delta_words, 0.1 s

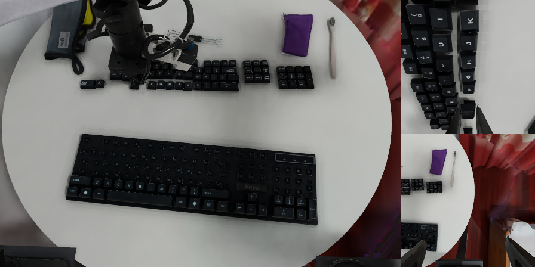R 349 240 243, -1 89 46, 100 3 -4, 92. L -128 496 356, -1 100 -1, -4 -1 -100, 17. Camera 535, -2 91 42, 100 2 0

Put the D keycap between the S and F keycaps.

R right 0 tipaway 0 L left 1 down 6 near 1 tipaway 0 close 3
